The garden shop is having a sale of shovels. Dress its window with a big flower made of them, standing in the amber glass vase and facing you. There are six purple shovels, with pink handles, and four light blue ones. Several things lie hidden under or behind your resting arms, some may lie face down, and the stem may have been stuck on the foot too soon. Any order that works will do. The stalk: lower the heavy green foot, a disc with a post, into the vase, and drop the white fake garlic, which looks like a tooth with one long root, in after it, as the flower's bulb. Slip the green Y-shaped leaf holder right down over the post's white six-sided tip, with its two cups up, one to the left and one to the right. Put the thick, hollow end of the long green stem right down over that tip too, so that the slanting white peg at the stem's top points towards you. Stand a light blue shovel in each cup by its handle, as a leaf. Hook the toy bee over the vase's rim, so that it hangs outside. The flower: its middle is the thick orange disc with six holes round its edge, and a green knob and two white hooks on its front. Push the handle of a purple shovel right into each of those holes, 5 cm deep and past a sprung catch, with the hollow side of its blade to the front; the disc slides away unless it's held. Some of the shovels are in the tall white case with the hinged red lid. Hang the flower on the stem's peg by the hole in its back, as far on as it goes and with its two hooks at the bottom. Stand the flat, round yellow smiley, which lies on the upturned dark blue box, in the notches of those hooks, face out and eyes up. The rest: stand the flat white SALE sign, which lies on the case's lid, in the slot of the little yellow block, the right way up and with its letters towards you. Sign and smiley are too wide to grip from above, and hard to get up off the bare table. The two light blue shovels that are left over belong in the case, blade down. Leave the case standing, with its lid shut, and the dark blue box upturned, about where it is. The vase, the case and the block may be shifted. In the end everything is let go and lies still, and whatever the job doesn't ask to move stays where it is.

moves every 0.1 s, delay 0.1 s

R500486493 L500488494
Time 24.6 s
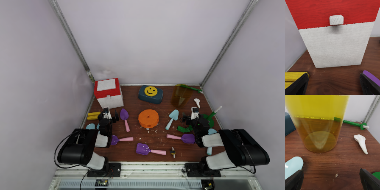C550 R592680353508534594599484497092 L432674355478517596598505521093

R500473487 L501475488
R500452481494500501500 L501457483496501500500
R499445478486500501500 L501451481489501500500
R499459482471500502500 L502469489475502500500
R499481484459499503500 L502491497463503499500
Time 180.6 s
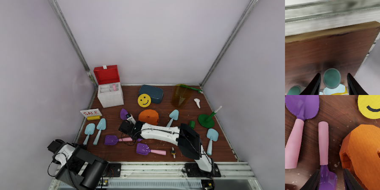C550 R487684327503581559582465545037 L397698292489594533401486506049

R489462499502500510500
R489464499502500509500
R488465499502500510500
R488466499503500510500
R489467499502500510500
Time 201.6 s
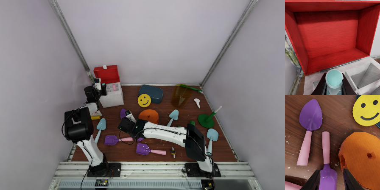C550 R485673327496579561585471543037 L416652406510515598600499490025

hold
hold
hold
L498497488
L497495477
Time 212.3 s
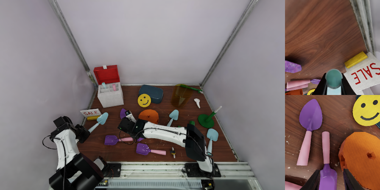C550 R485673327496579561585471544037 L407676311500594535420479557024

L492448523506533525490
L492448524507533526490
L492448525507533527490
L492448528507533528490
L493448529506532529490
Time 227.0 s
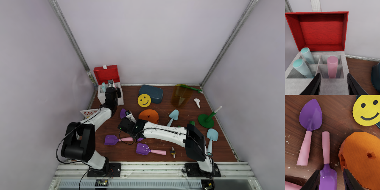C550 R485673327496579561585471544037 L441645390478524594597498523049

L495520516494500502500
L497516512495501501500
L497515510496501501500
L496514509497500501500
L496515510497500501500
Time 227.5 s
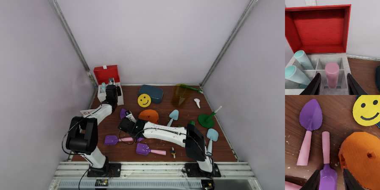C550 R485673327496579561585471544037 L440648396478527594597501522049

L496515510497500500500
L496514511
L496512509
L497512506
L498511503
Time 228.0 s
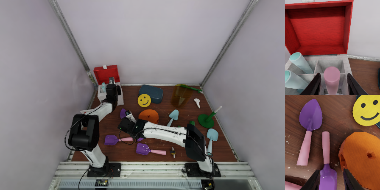C550 R485673327496579561585471544037 L439649399478528594597501522049

L498511502
L497510502
L497510502
L498509502
L499506501
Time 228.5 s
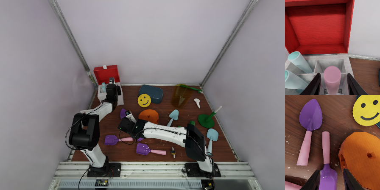C550 R485673327496579561585471544037 L439651399478529593597501522049

L500502501
hold
hold
L500500500500500500460
L500501500500500500460
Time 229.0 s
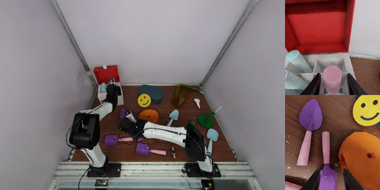C550 R485673327496579561585471544037 L438652400478529593597501522039

L500501500500500500471
L500500500500500500477
L500501500500500500477
L500501500500500500477
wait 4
L500488500
L500475499
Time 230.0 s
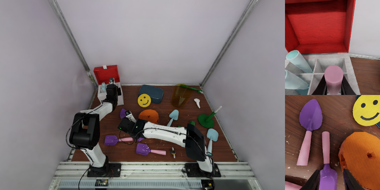C550 R485673327496579561585471544037 L438652400478529593597502522024

L500458499
L500445498
L500426495
L500411492
L501406489
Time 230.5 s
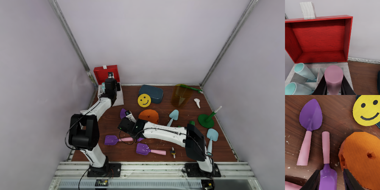C550 R485673327496579561585471544037 L438638403478530593597503523024

L501410487
L502427479
L503441473497500499490
L500467454491500501490
L495482437487500503490
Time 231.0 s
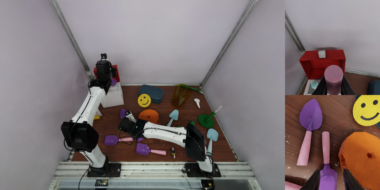C550 R485673327496579561585471544037 L438606401478526594597502523024

L487504428479500507490
L479521428473501511490
L474548439465502514490
L471571449459503515490
L473581454455506513490
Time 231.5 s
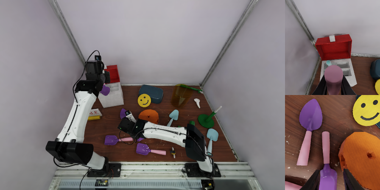C550 R485673327496579561585471544037 L431606380474545586597515521024

L475579454455507512490
L476575454455509509490
L478573453455510506490
L480570449455511503490
L483565445457511500490
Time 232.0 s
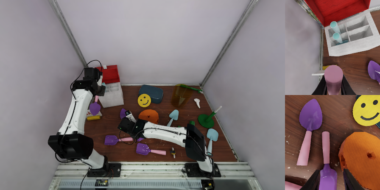C550 R485673327496579561585471544037 L420633367472579554595532502024

L487562441458512497490
L490563437457512494490
L495569434457512491490
L499573432458511489490
L505573433463509489490
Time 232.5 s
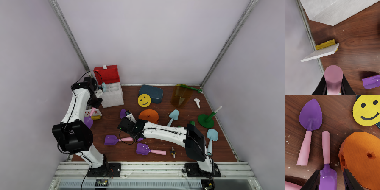C550 R485673327496579561585471544037 L412658351480597514595523479024

L508571437468508490490
L509560452478506492490
L507550468487504495490
L505529483494502497490
L504513489497501498490
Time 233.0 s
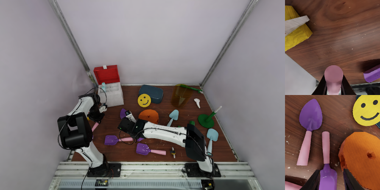C550 R485673327496579561585471544037 L414684334489598485595505468024

L503503491497501499490
L503501487495501499490
L504501485494501498490
L504501483493501498490
L504500484494501498490
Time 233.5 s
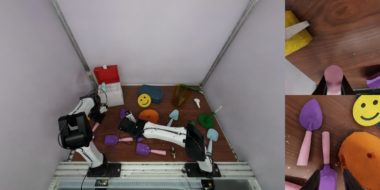C550 R485673327496579561585471544037 L413686335489599487594506467024

L504500486494500499490
L502498490496500499490
L501498495
L501498498
hold
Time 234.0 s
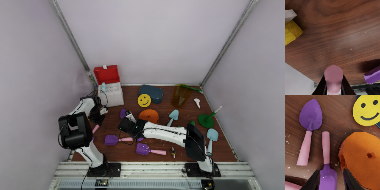C550 R485673327496579561585471544037 L414687331491598482594503467024

hold
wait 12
L499509502
L499517502
L499519501
L500522500
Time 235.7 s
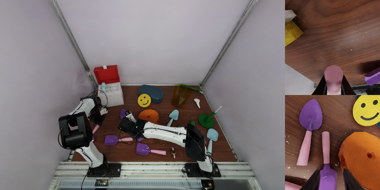C550 R485673327496579561585471544037 L414687332490598482594503467024

L500523501
L500524501
L500524500
L500522500
L500521499497500500490
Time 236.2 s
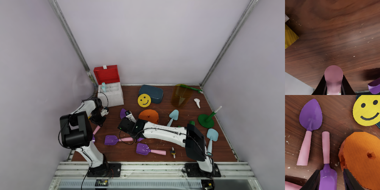C550 R485673327496579561585471544037 L414693332490598484594504467024

L500521499
L500521498497500500490
L500520497497500500490
L500516497
L500513497
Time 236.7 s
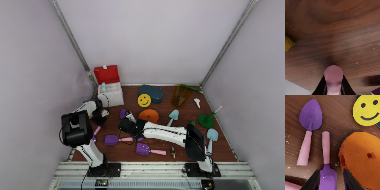C550 R485673327496579561585471544037 L414696332490598484594504467024

L500512497
L500512496497500500490
L500512496497500500490
L501511497
L500507499
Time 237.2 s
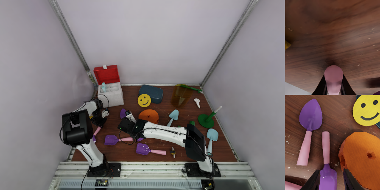C550 R485673327496579561585471544037 L414697332490598482594504467024

L500503502
L500501503
L500501503
L500501503
L500501503
L500501503
L500500503
L500500502
hold
R500490505498501502493 L501500501500500499516
R500481510497503505493 L501500501500500499516
R500477525494506514500 L502488503500500499514
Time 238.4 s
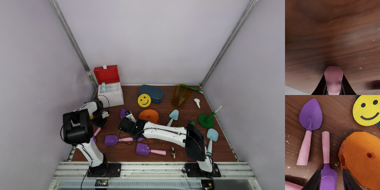C550 R484673327496579561585471544033 L414699332489598482594504467031

R501479538492509522500 L503474501
R506485550491511529500 L504457500498500500514
R504483553492511535500 L506445496498500500514
R503480552494509539500 L511433484501499501507
R500477553496507542500 L514424475504499503500
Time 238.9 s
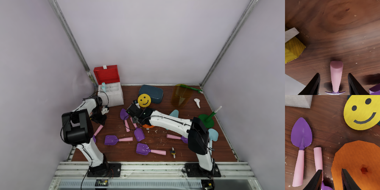C550 R490671345485583554595496532031 L414691336490598485594505467052

R503473554499505544500 L512425486512497504500
R507468556502503545500 L509432502519495506500
R515463555507501545500 L504446526525492506500
R520458554511499546500 L501455543528491506500
R529462549515497545500 L498458561532490505500
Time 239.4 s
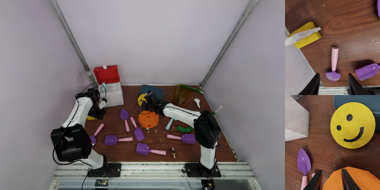C550 R503671367459574554591539517031 L418668339486599507595516474052

R534466546519495544500 L496456572536490504500
R531483532521493537500 L496454578538490503500
R524497520522492531500 L496454580538491503500
R508508508519492522500 L498453582538491501500
R497517498514491515500 L498449582539492500500
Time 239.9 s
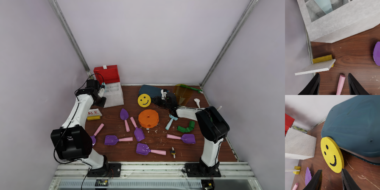C550 R523673382439547564571568518031 L418656361480589541596525491052

R491500497512492510500 L499442581541492499500
R492484500511494508500 L501435579542492498500
R493478501510496506500 L503429575543493497500
R495484500507497505500 L505426572544494495500
R496489499505497504500 L505424564545494494500
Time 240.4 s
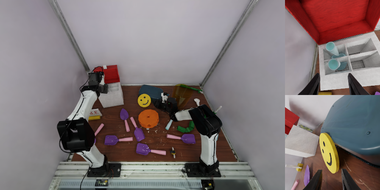C550 R523680381432536564563573527031 L419643389478565573597522509052

R497491499504497503500 L507423559545495493500
R497494498503498502500 L508428549544496493500
R498498498 L509431542543497493500
L506449528535497494500
L504468517528498495500
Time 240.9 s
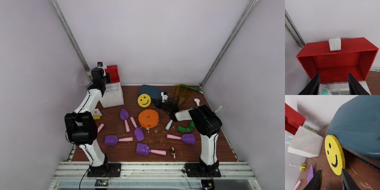C550 R522677381429530564560574532031 L422626412479525594598505520052

L501480507518498497500
R501503500 L500485503512498498500
R501503500 L500483501509498499500
R501503500 L500484500507498500500
R500502500 L500489499505498500500
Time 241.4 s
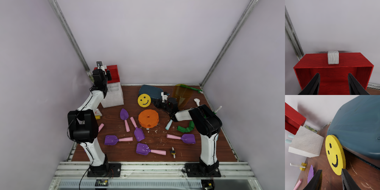C550 R522677381429530564560574532031 L423622415479511597598498521052

R500502500 L500491499503498501500
R500502500 L499493499
R501502500 L498495499
R501502500 L498495499
L498496499
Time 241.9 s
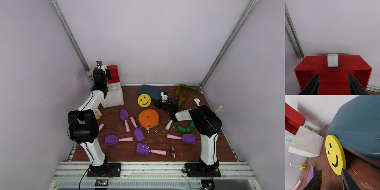C550 R522677381429530564560574532031 L423620415478508597598498522052

L499497499
L500497499
L500497499
L501497499
L501497499
L501497499
L501497499
L500497499
L500497499
L500497499
L500497499
L500497499
L500497499
L500497499
L500497499
L498498507
L497498516
L495499523
L494509528
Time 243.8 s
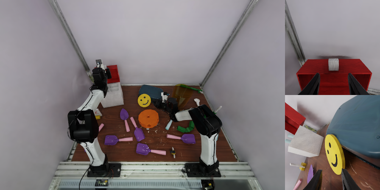C550 R522677381429531564560574531031 L423615416478504597597498523052

L493525528495500499500
L494531525493500499500
L495529519494500499500
L494523516495500499500
L494520515496500499500
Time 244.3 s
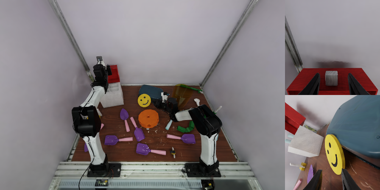C550 R522677381429531564560574531031 L422615423478504597597497523052

L493519517496500499500
L493521517496500499500
L493524517495500499500
L493525514495500499500
L494524512495500499500
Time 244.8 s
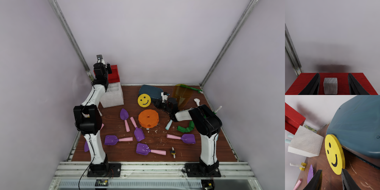C550 R522677381429531564560574531031 L422614426477503597597497523052

L494523509496500499500
L494522509496500499500
L494522508496500499500
L494522508496500499500
L495520507496500499500
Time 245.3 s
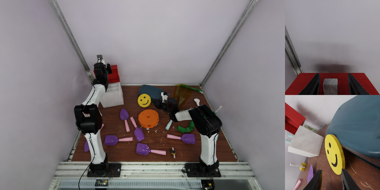C550 R522677381429531564560574531031 L422616428477504597597498523052

L497513505
L500503502
hold
hold
L500500500500500500495
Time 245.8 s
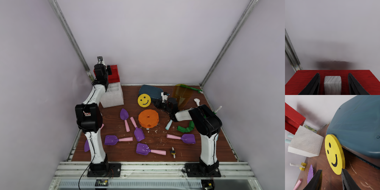C550 R522677381429531563560574531031 L420620429477507597597498523052

L500500500500500500495
L500500500501500500492
L500500500500500500492
L500500500501500500492
L500500500501500500492
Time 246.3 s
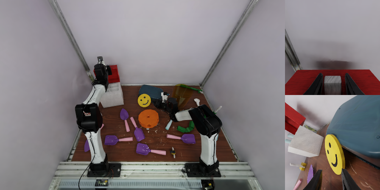C550 R522677381429531564560574531031 L420620429477507597597498523040

L500500500500500500492
L500500500500500500492
L500500500500500500492
L500500500500500500492
L501500500500501500492
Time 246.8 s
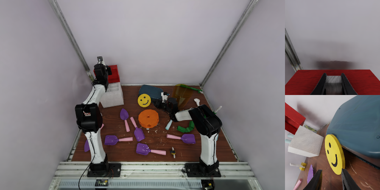C550 R522677381429531563560574531031 L420620429477507597597498523027

L502500500500501500492
L502500500500501500495
L502500500500501500495
L501500500500501500506
hold
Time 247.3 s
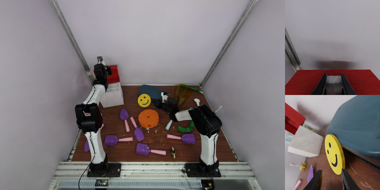C550 R522677381429531563560574531031 L420620429477507597597498523026

hold
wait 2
L504498487
L507496475
L509497461
L509498452
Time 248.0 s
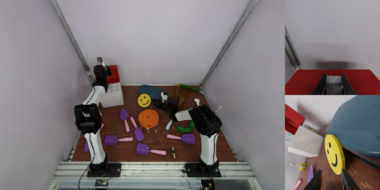C550 R522677381429531563560574531031 L421620426479504598598497521026

L506500458496498500500
L505505459496497500500
L505509458497496500500
L505509461497496500500
L505515460496496500500
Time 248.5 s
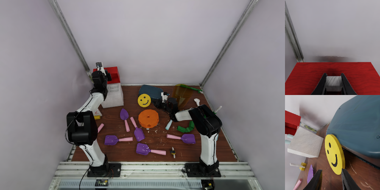C550 R522677381429531563560574531031 L424620411481504598598497519026

L506519460496496500500
L505519463496497500500
L505524464496497499500
L506529465496497499500
L505529469496497499500
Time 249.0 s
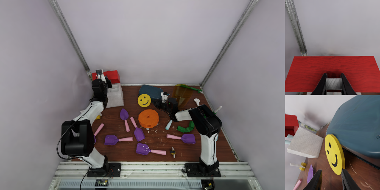C550 R522677381429531563560574531031 L427624398481503598598497519026

L505534470495497499500
L505538472495497499500
L505538474494497499500
L505543477494497499500
L504545480493497499500
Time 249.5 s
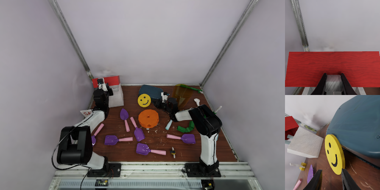C550 R522677381429531563560574531031 L428632388480501598598497520026

L504547481493497499500
L503541486492497499500
L502539489491497499500
L502537492492498499500
L501539493492498499500
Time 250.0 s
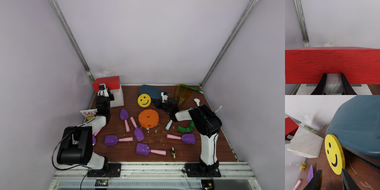C550 R522677381429531563560574531031 L430640383480499598598497520026

L501539493491498499500
L501536494490497499500
L500538495489497498500
L500539495489497498500
L501541495489498498500
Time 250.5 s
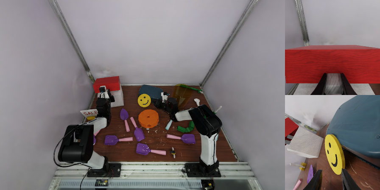C550 R522677381429531563560574531031 L430642382480496598598497520026

L501543495488498498500
L501542496488498498500
L500541496487497498500
L500540496486497498500
L500539497486497498500
